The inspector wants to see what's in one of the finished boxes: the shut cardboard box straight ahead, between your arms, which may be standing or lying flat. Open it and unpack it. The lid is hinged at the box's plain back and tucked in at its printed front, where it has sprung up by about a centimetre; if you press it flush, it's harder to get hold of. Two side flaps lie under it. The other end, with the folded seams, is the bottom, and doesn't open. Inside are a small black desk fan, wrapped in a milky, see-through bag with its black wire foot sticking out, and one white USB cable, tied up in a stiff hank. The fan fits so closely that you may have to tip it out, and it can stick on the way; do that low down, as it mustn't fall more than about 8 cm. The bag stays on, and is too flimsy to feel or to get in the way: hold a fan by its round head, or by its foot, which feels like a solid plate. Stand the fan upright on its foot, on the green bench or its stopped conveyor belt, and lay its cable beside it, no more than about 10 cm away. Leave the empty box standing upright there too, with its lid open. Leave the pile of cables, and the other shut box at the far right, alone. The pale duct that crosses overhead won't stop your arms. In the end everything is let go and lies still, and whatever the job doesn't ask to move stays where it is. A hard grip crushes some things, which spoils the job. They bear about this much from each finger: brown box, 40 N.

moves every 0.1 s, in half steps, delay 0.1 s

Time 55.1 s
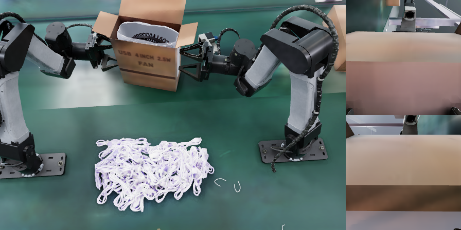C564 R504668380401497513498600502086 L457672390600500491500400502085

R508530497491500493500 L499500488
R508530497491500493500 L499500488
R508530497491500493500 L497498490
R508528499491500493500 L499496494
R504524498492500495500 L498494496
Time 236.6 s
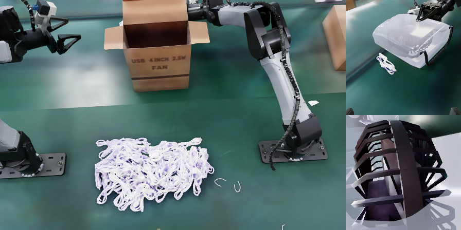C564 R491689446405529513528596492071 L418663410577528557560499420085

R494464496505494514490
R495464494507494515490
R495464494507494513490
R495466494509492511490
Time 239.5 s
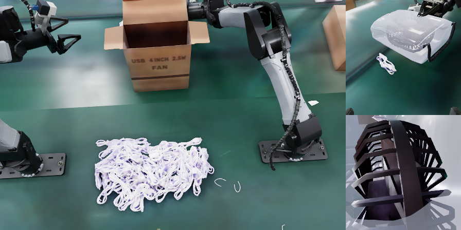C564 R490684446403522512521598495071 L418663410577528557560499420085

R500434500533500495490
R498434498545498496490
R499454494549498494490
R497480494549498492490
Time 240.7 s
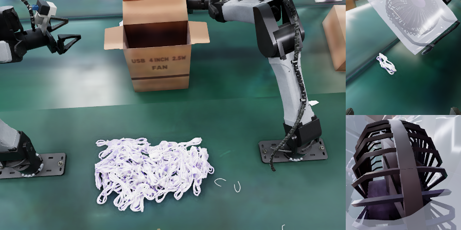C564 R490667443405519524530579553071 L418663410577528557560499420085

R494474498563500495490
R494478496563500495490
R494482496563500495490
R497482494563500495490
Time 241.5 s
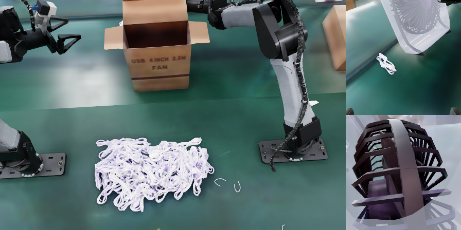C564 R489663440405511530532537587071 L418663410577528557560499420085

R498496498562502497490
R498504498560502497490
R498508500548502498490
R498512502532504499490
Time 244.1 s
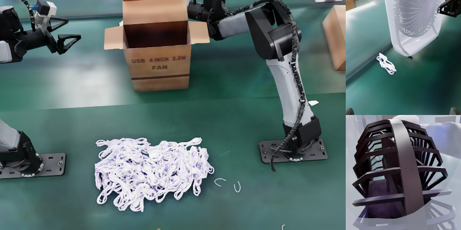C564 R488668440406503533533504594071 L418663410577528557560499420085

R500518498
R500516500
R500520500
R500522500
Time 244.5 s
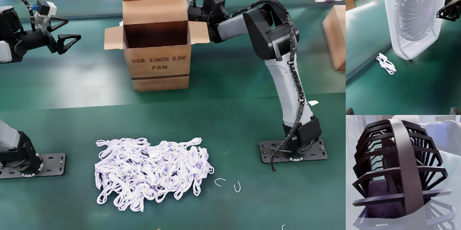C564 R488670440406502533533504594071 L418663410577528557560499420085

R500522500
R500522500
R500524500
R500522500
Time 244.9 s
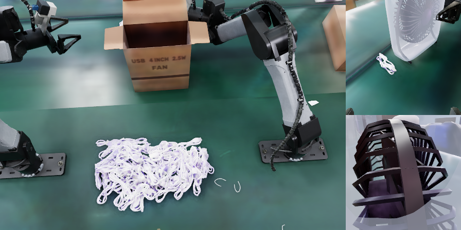C564 R488671440406501533533503594071 L418663410577528557560499420085

R500520500
R500520500
R500520500
R500520500
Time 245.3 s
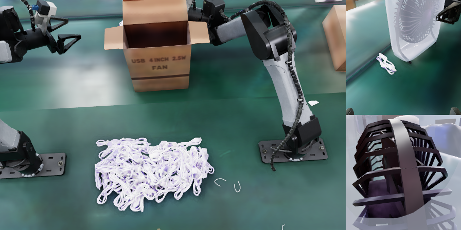C564 R488671440406500533533502594071 L418663410577528557560499420085

R500520500
R500518500
R500518500494500496490
R500516500494500496490
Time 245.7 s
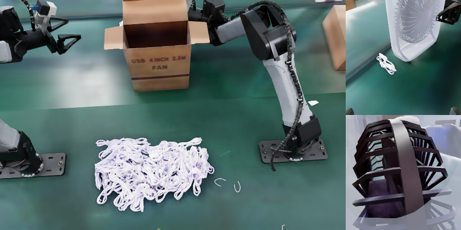C564 R488671440405500532532502595071 L418663410577528557560499420085

R500516500494500498490
R500516500494500498490
R500516500494500498490
R500516500
R500516500
R500516500
R500516500
R500514500
R500514500
R500514500
R500514500
R500514500
R500514500
R500512500
R500510500
R500510500
R500510500
R500510500
R500510500
R500510500
R500510500
R500510500
R500510500
R500508500
R500512500
R500516500
R500518500
R500522500
R500520500
R500520500
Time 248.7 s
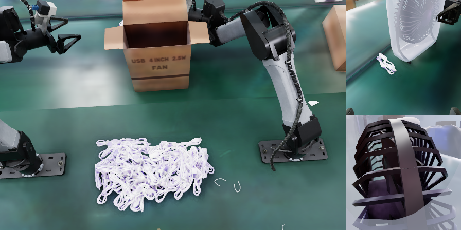C564 R488672440405499532532501595071 L418663410577528557560499420085

R500520500
R500520500
R500520500
R500520500
R500518500
R500518500
R500518500
R500518500
R500520500
R500518500
R500518500
R500518500
R500518500
R500516500496500496524
R500512500496500496524
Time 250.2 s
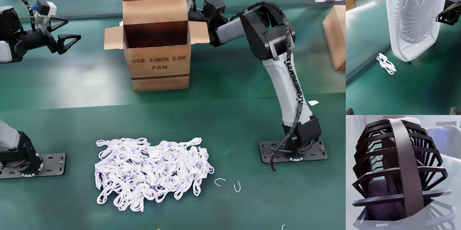C564 R488672440405499532532501595071 L418663410577528557560499420085

R500510500496500496521
R500466500512500505500
R500422502525500512500
R500408504529500514500
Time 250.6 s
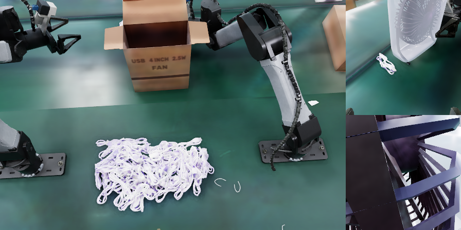C564 R489686439406512531533514593093 L418663410577528557560499420085

R514408499529500514500
R531408493529500514500
R545406490529500514500
R547396490533500517500
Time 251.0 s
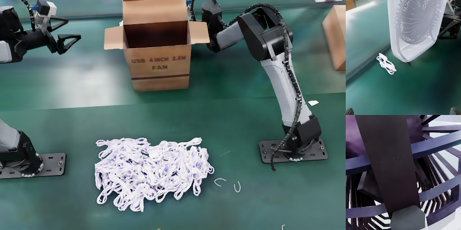C564 R490688436406514531533515593093 L418663410577528557560499420085

R559388495535498517500
R563388493535498517500
R569384486535496517500
R566382483535496517500
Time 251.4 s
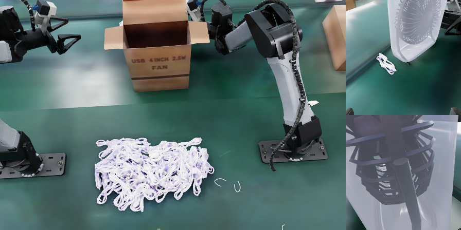C564 R499686434407514533535516592093 L418663410577528557560499420085

R560382483535494515500
R539390489535494515500
R531396489533494513500
R527404488531494513500
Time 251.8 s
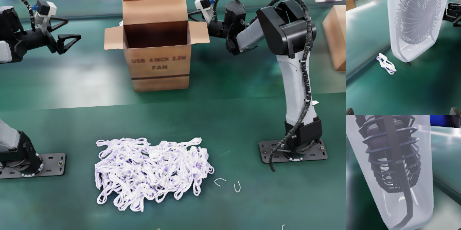C564 R508682432407511534535515592093 L418663410577528557560499420085

R529410486531494511500
R531408493531496511500
R527408494531496511500
R523410494531496511500
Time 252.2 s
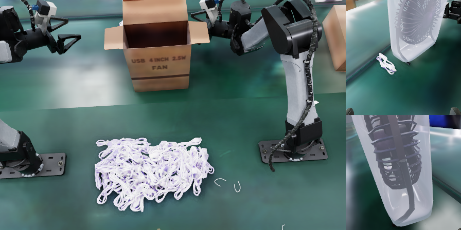C564 R512680430406511533535515593093 L418663410577528557560499420085

R523412494531496511500
R523414494531496511500
R522416496531496511500
R516416497531496511500
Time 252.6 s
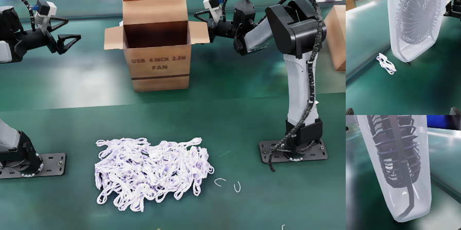C564 R514679429406510533534515593093 L418663410577528557560499420085

R510418499531496511500
R506420499531496511500
R506420499531496509500
R506422499529496508500
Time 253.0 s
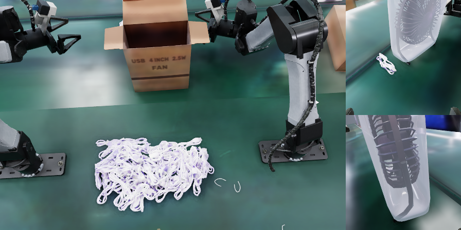C564 R515678429406510533534514593093 L418663410577528557560499420085

R506422499529496508500
R506430500527498508500
R504450500521498508500
R502476500514500505500
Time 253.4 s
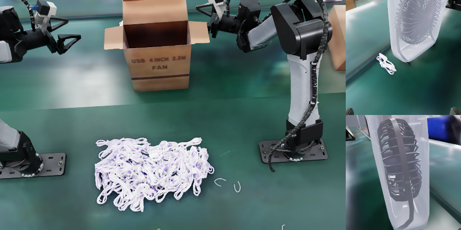C564 R516670429405504532532507594093 L418663410577528557560499420085

R500494500
hold
R500508500
R500510500
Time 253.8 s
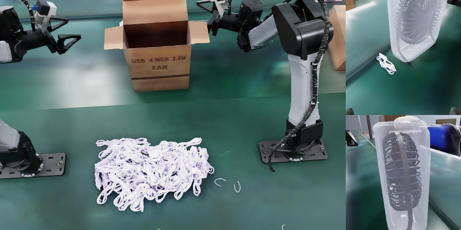C564 R516667429405501532532502595093 L418663410577528557560499420085

R500510502
R500508502
R500508502
R500508502
R500508502
R500508502
R500508502
R500506502
R500508500
R500506502
R500506500
R500506500
R500506500
R500506500
R500504500
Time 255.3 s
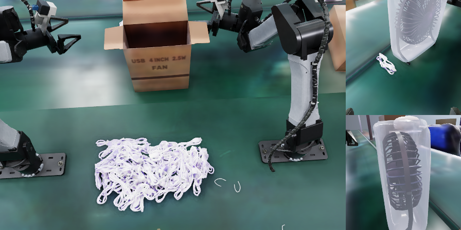C564 R516668429405501532532503595093 L418663410577528557560499420085

R500502500
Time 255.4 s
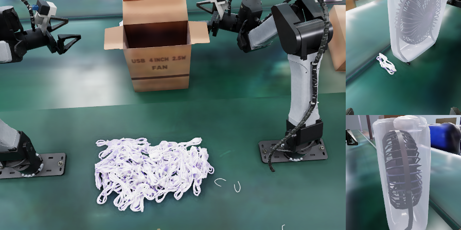C564 R516668429405501532532503595093 L418663410577528557560499420085

done
